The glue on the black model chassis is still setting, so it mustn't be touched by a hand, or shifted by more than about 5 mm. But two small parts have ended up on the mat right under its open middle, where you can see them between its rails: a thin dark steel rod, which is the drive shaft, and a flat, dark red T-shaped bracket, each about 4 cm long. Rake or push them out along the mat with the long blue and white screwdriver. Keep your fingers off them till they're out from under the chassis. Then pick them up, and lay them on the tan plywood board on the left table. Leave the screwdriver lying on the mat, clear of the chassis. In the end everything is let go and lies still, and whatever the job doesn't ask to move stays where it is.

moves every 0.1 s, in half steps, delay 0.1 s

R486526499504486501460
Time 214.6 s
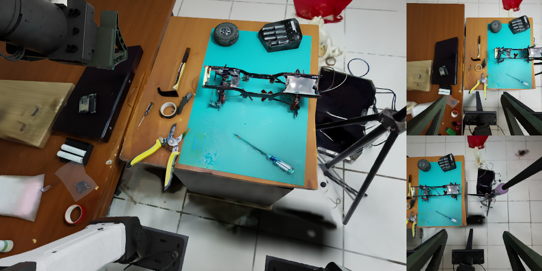C566 R571567291512588547597500477092 L455567315509588547598500481093

R469552497509472503460
R453564496513458504470
R444558496517452505489
R440554496519448507495
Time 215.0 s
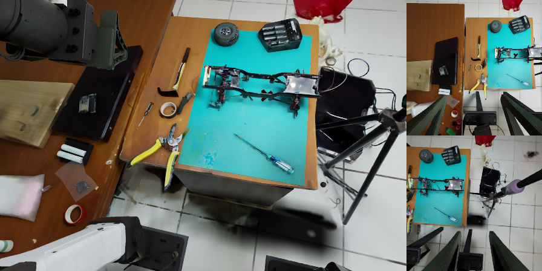C566 R567579290503587550600501491043 L455567315509588547598500481093

R441558498519448507500
R441558498520446509500
R441558498520446509500
R441556500522446508500
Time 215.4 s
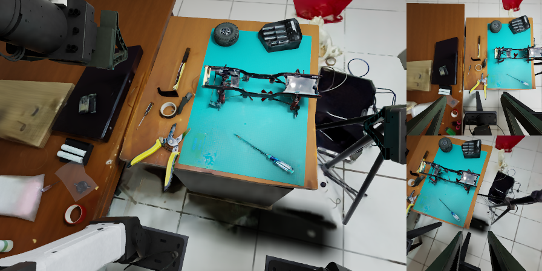C566 R559592289488584554599505516043 L455567315509588547598500481093

R439554501524446508500
R441554498524446508500
R441552498524448508500
R441552498524448508500
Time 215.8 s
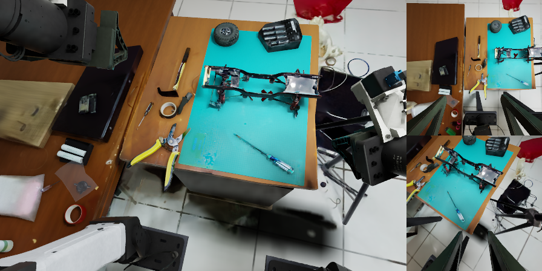C566 R553603288473580554593506537043 L455567315509588547598500481093

R441554498524448508500
R443550500524448508500
R447544499520454509500
R451534501518458509500
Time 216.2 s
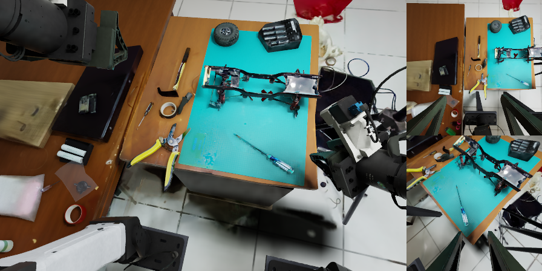C566 R546616287458574552581505559043 L455567315509588547598500481093

R462514503516470507500
R468510502514474508500
R470508503513478506500
R470512501511478506500
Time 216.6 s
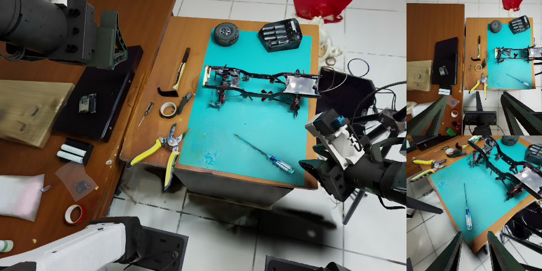C566 R542620286451572549573503569043 L455567315509588547598500481093

R472508501509482506500
R476506502510484508500
R476506504510484508500
R476506502510484508500
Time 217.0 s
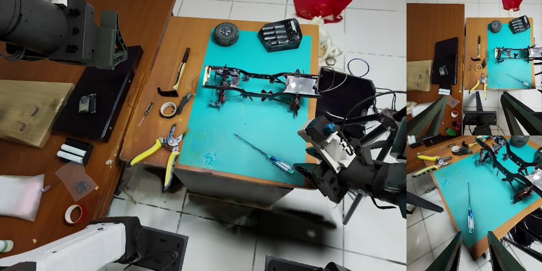C566 R540623286447570548568502573043 L455567315509588547598500481093

R476506502509484506500
R478500502507488507500
R482494503507490507500
R486490502507492507500
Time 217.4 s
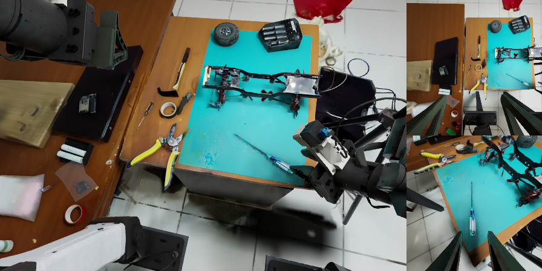C566 R539625286445569546565501576043 L455567315509588547598500481093

R487490504505494507500
R487490504505494507500
R489492504505496507500
R491492504505496505500
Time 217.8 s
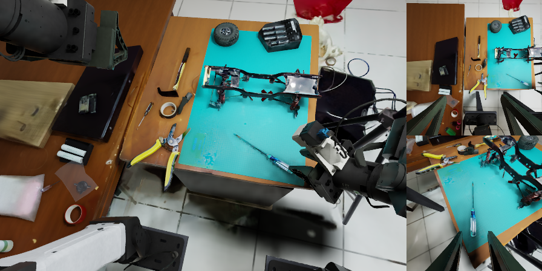C566 R538624286443568546564501577043 L455567315509588547598500481093

R492494503
R494496501
hold
hold
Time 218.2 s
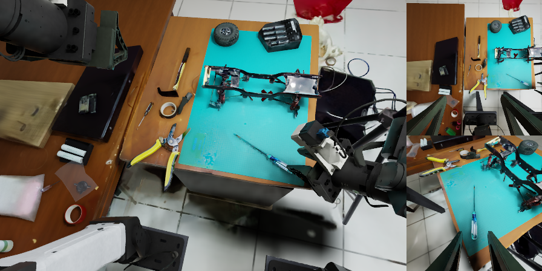C566 R537624286441566546563501578043 L455567315509588547598500481093

hold
hold
R498518502500500498486
R494534503500500498486
R490550500496502501493
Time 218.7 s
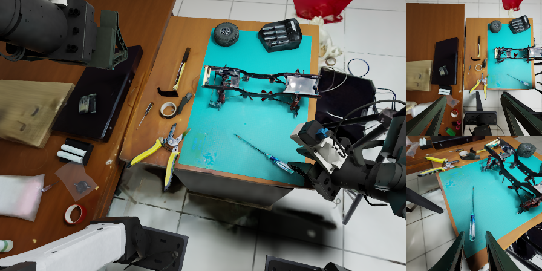C566 R537624287442566548562498579033 L455567315509588547598500481093

R489554496492504501500
R493540493490504502500
R495536493490504502500
R500534498492504499500
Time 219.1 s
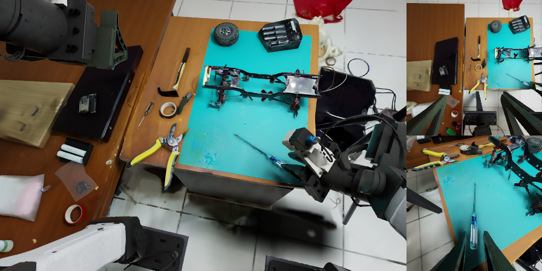C566 R535631288441565547561498579029 L455567315509588547598500481093

R499532496492506499500
R501530494492506499500
R503526493492506499500
R505526493492504499500
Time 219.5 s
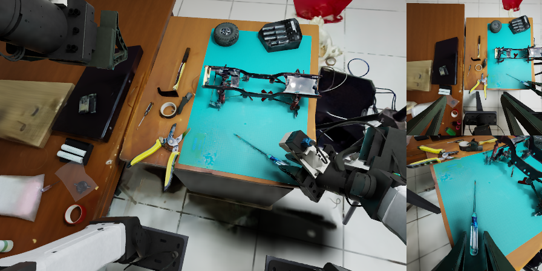C566 R534635288440565547561499579029 L455567315509588547598500481093

R505526495494504499500
R506526497493504497500
R505524495493504497500
R505520495493504497500
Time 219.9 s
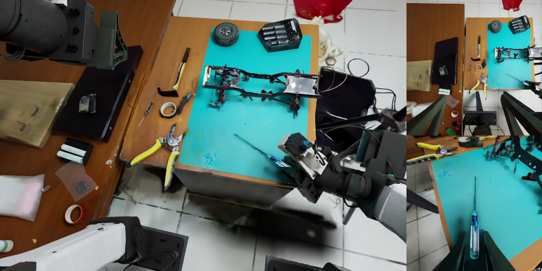C566 R534638288440565547561499579029 L455567315509588547598500481093

R505514495494504499500
R505514493493504497500
R505514493493504497500
R505514493493504497500
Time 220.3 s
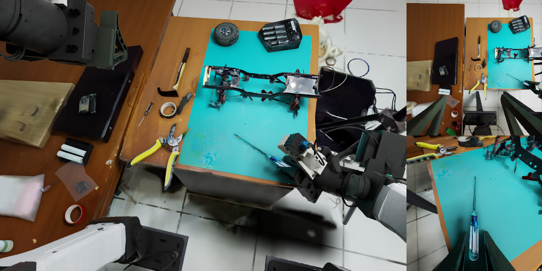C566 R534638288440565547561499579029 L455567315509588547598500481093

R505514493491504497500
R505514493493504497500
R505514493493504497500
R505512493493502497500
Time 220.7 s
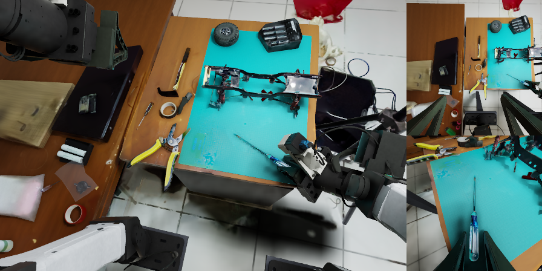C566 R534638288440564548562500578029 L455567315509588547598500481093

R505512493495502497500
R503512493495502497500
R503512491495502497500
R505512491495502497500
R505506491495500497488
